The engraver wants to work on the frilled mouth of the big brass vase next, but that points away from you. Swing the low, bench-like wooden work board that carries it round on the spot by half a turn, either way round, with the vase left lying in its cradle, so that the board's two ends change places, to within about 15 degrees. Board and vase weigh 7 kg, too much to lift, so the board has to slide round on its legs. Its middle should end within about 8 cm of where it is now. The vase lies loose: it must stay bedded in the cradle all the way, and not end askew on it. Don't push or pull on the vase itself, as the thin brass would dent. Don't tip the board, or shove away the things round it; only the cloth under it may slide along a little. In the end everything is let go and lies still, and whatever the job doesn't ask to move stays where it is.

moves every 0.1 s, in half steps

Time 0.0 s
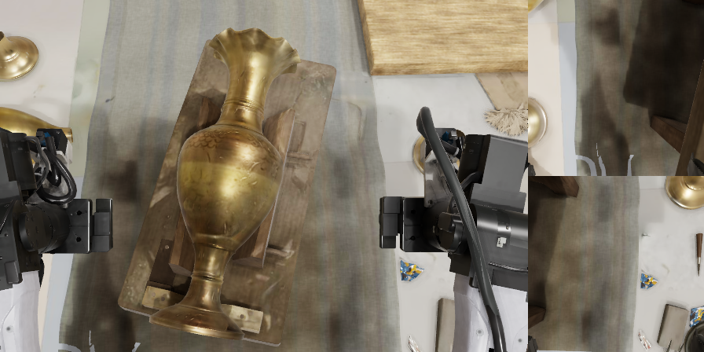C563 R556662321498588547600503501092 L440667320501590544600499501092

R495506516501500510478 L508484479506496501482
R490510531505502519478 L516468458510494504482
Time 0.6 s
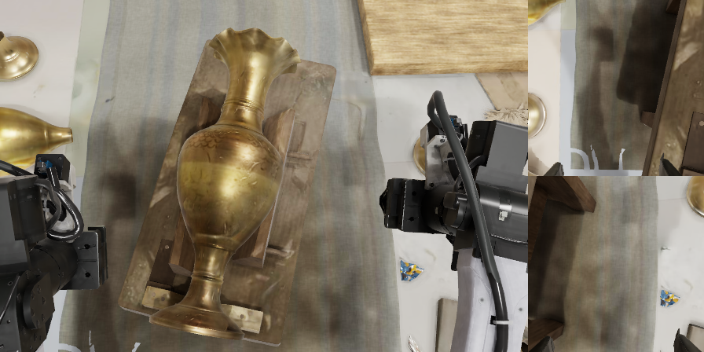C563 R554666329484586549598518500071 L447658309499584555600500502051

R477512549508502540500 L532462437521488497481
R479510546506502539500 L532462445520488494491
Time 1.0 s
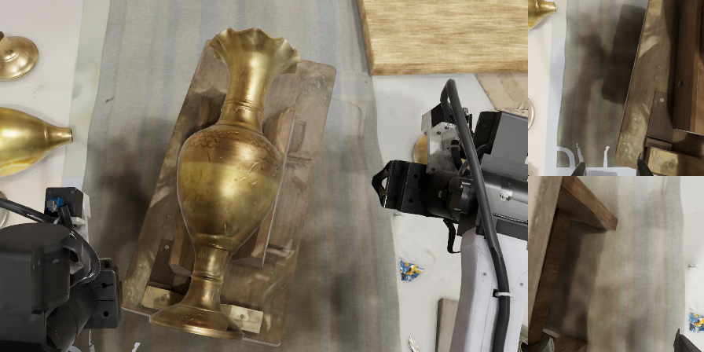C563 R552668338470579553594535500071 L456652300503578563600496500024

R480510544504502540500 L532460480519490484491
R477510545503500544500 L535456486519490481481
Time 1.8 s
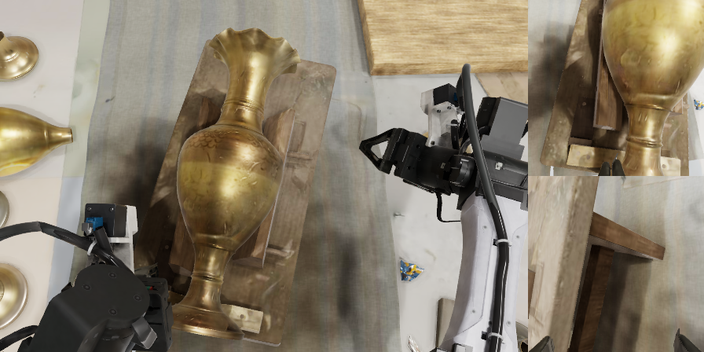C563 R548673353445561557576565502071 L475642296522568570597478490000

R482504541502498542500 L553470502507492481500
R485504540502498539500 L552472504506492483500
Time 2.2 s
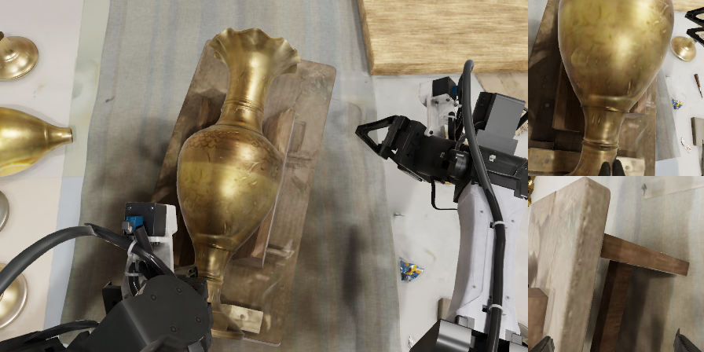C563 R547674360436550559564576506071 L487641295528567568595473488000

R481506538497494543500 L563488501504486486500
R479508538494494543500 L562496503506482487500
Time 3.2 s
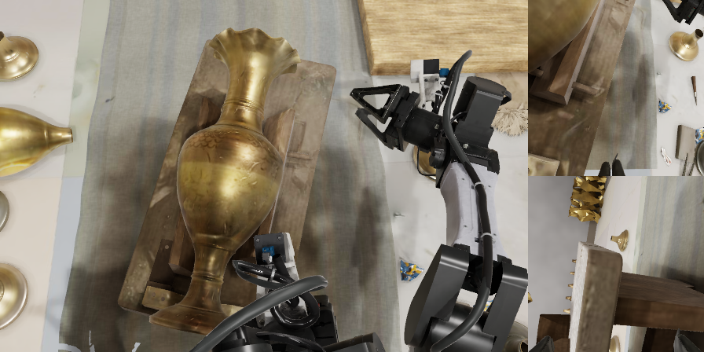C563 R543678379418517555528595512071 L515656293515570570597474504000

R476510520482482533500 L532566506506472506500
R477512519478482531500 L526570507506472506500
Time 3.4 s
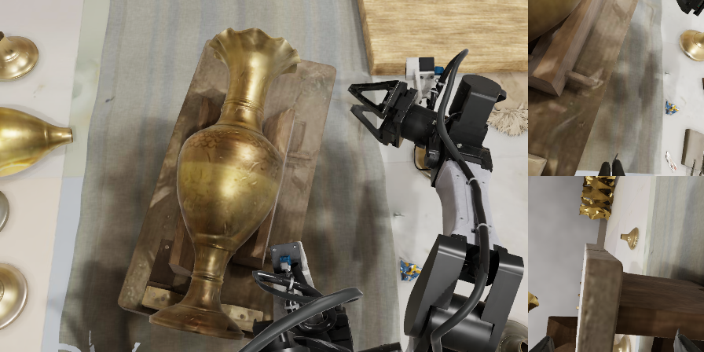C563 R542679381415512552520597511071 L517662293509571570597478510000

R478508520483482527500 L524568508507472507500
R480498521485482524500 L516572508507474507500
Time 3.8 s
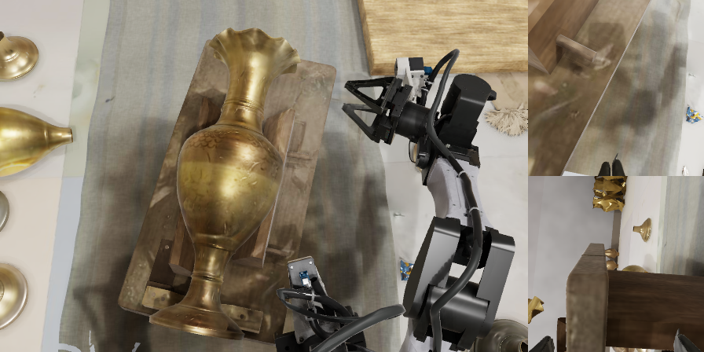C563 R540681384412506547510599507071 L520674294497571570596484521000

R485490512491486515500 L503548507508480503500
R486492510490488513500 L503540507508484503500
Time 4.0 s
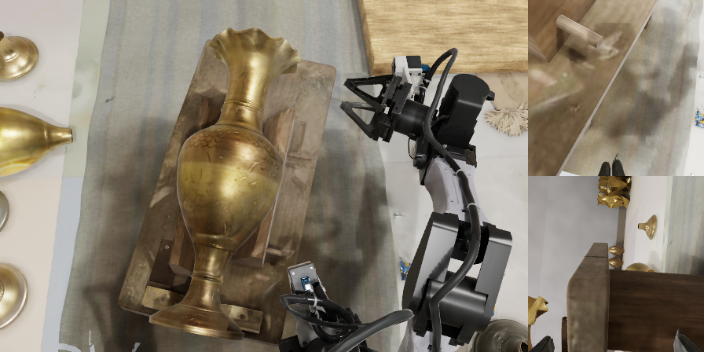C563 R539681385410503544506600506071 L520679294491571570595485527000

R488492509489490510500 L501532506508488503500
R490492508493490507500 L499526506508490503500
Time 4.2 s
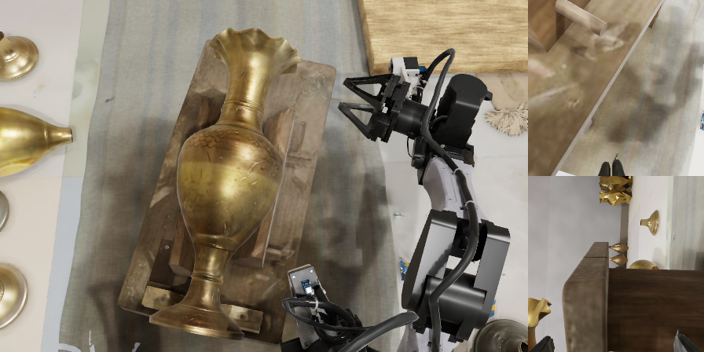C563 R539682386409502542504600503071 L520682294489571570595486530000

R492490509497492505500 L499522506508492503500
R491492506498492503500 L500520504508494503500
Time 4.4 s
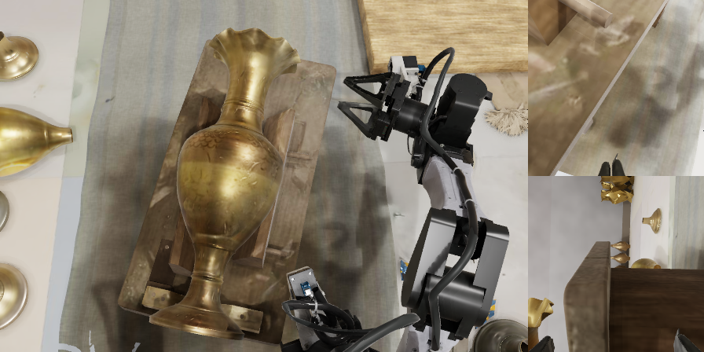C563 R539682386409501542502600502071 L520684294487571570594486531000

R491492506498492503500 L500518504507494504500
R491492506501492503500 L500518504507494504500
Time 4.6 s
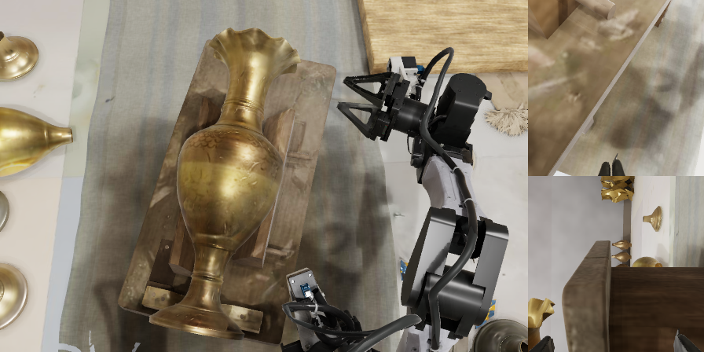C563 R539682386409501541501600501071 L520685294486571569593486533000

R492492509501494503500 L500518504507494504500
R493492507501494503500 L499514506507496504500
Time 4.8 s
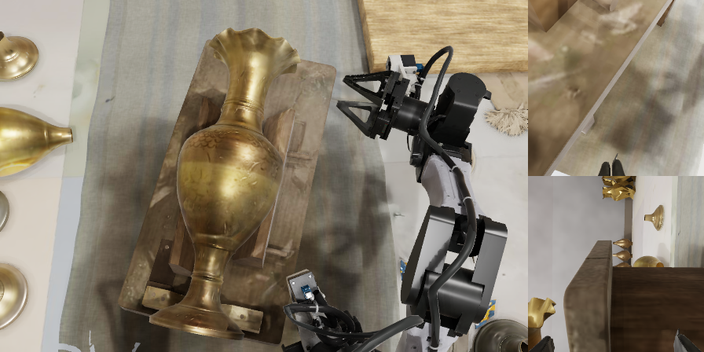C563 R538682387408500540501600501071 L520687294485571569593487534000

R492494505 L499508506507498504500
R495494504 L500502504507500504500
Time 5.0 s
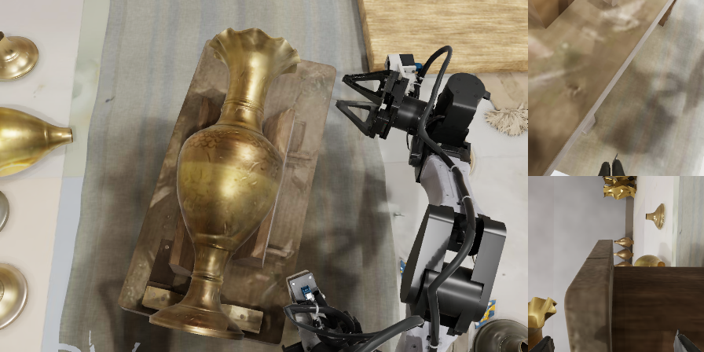C563 R538681387408500539500600501071 L520687294484571569593487535000

R495496504 L500502504508500503500
R496496502 L500502504508500503500
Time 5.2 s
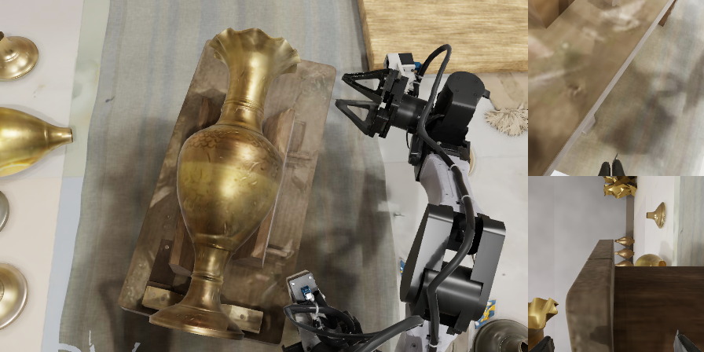C563 R538681387408500539500600500071 L520687294484571569593487535000

L500502504507500504500
L500500504505500503500
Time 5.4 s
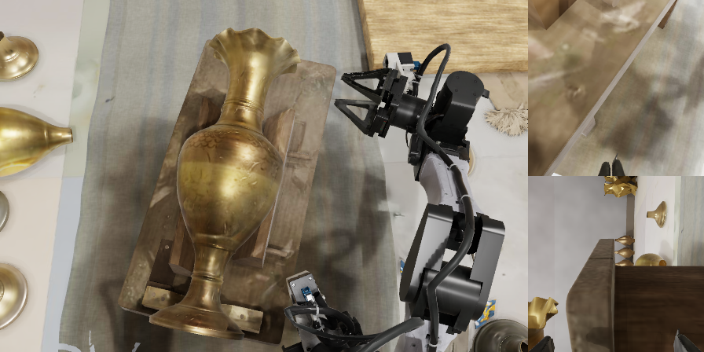C563 R538681387408500538500600501071 L520687295483569570593487535000

hold
hold
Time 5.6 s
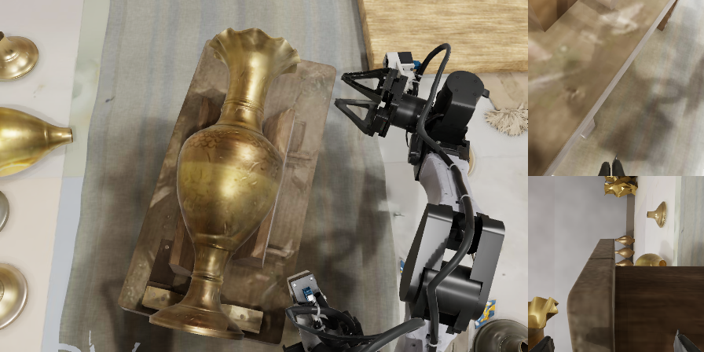C563 R538681387408500538500600501071 L520687295483568571593487535000

hold
hold
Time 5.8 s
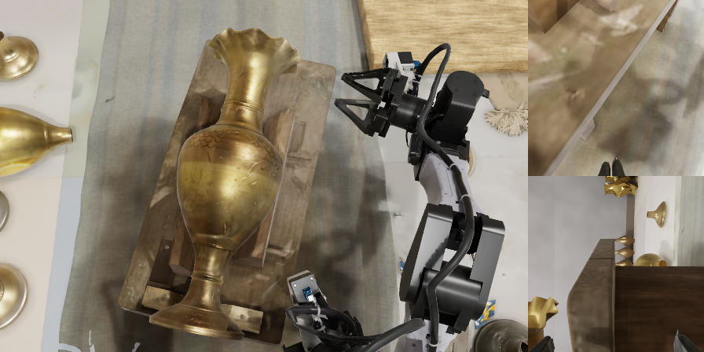C563 R538681387408500538500600501071 L520687295483568571593487534000

hold
R483482501501496498505 L488490500502504504500
R466464502501494498505 L476478501505506508500
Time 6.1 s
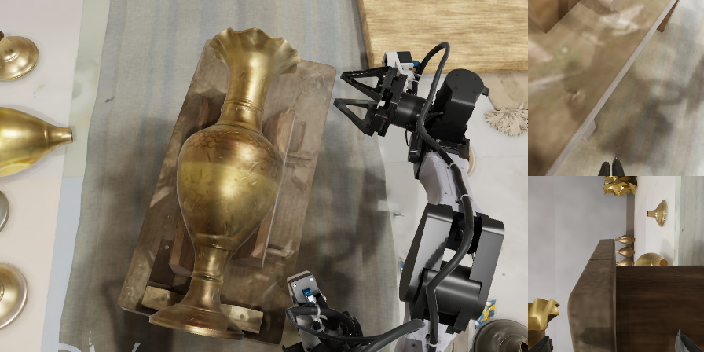C563 R536680388407500537499600499074 L519688295482567572593488534000

R440466512506494499496 L470478503505508510500
R425476519508498498495 L466476502505508510500
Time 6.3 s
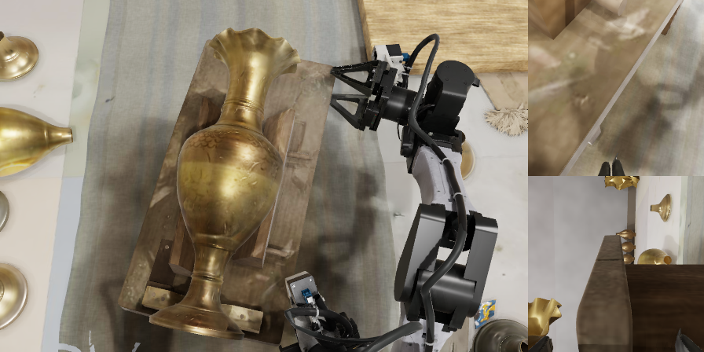C563 R531677388406500533500600502071 L517687295481566573594491533000

R443488519 L471476501503506507500
R466500521497506501489 L478476501502506504500
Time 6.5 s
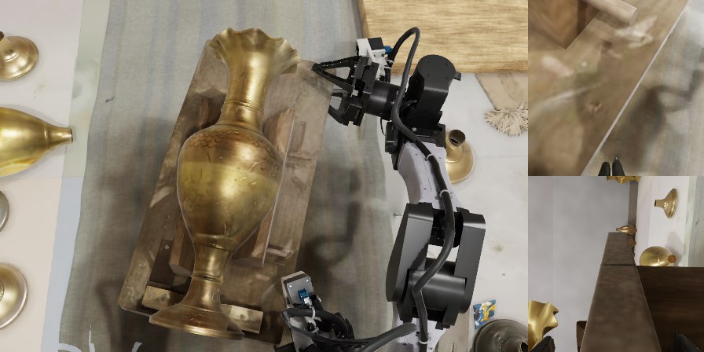C563 R525676389405499532500600503068 L516687295480565574594493532000

R482502522497508501489 L484478499
R489502517497506501460 L486480500
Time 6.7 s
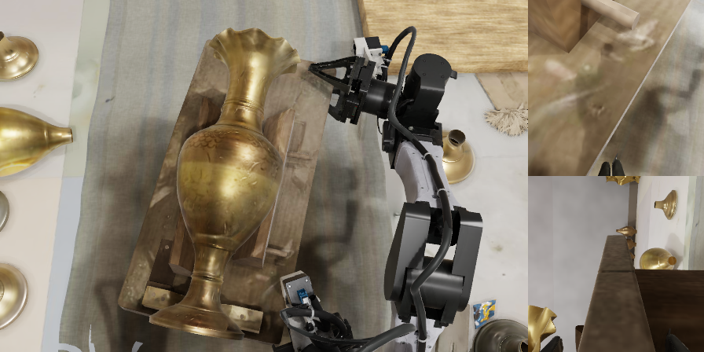C563 R524676390405499533500600503051 L515687296480564574595493532000

R494500513497506501460 L488482500
R499500509497506501460 L488482500
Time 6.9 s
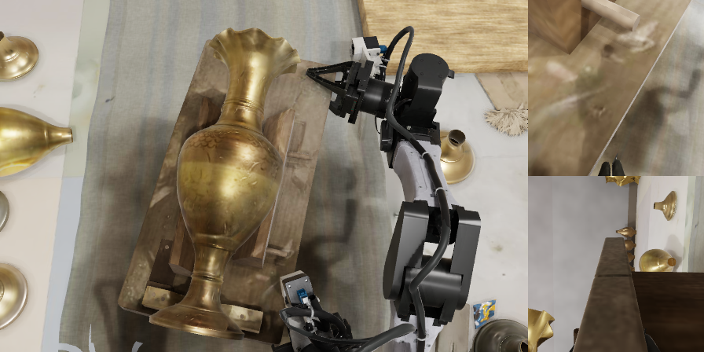C563 R523677390405500533500600502031 L515686296480564574595493531000

R499496506498506499470 L489484498
R500496507498506499470 L489484498
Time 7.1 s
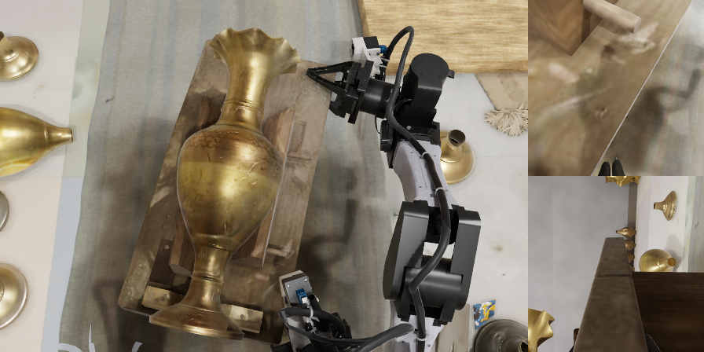C563 R523677390405500533500600502031 L515686296480564574595493531000

R499496506500506500470 L491486499
R512496503498508499490 L478490501499500502500
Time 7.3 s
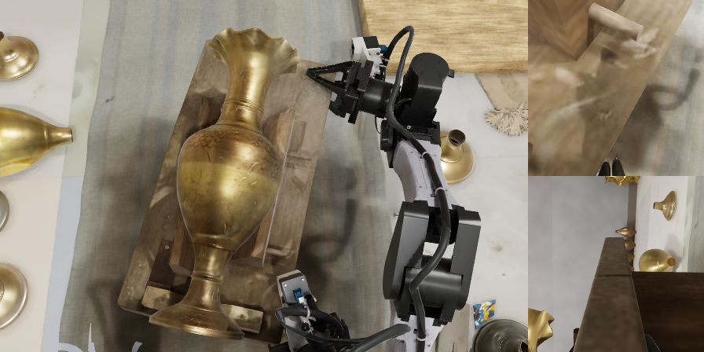C563 R523677390405500532501600502031 L514685295482564574595492530000

R524496499498510499490 L464494506497498505500
R549496486497512498490 L437492506494496506500
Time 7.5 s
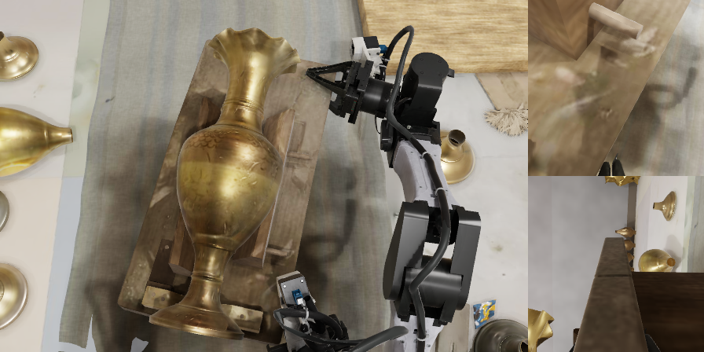C563 R523677390406500533501600503031 L514684295484565575595491528000

R572496474498516496490 L412490509490492508500
R590496454498516496490 L387486512489488510500
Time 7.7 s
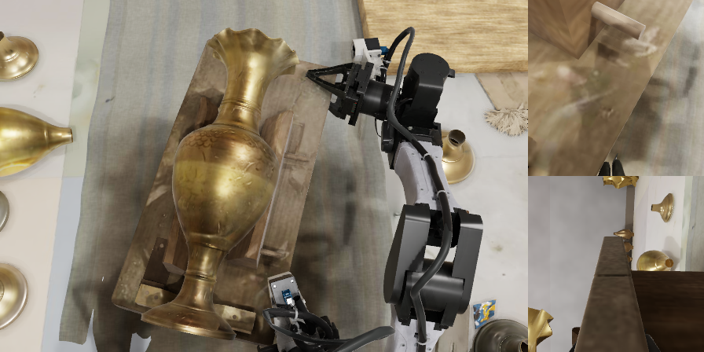C563 R524677389406501535502600503031 L510684294485567573596491528000

R610494441498516496490 L374482521491486511500
R611492446498514499490 L390484526496486514500
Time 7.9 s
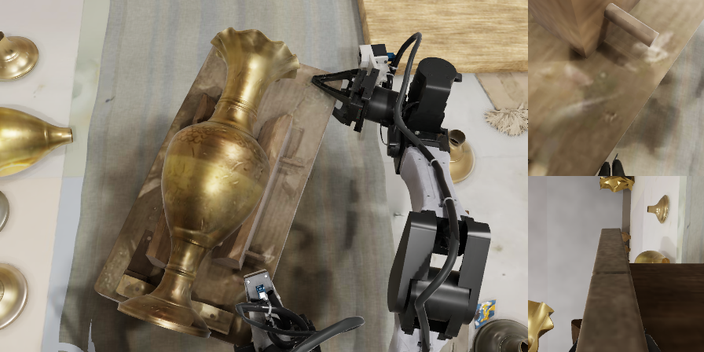C563 R526677386407503537504600502031 L503684293485571568595491530000

R613490436500512500490 L388482532501484517500
R615490425498512503490 L387478538505484519500
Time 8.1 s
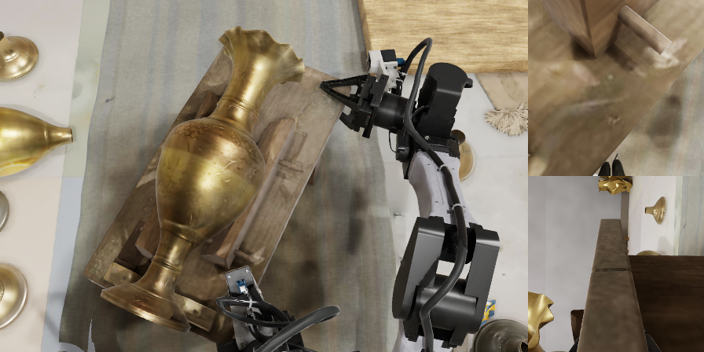C563 R530677383408504539505600502031 L498683293485574565595492531000

R604488431499510502490 L397478537507486519500
R596486418497508505490 L389476542511484521500
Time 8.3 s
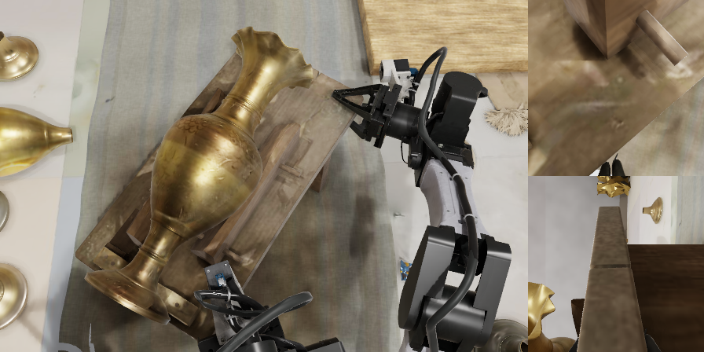C563 R534677379409505540506600501032 L493683294484576563594492533000

R590482408501508506490 L384474543511484523500
R577482421500506507490 L401474542514486523500
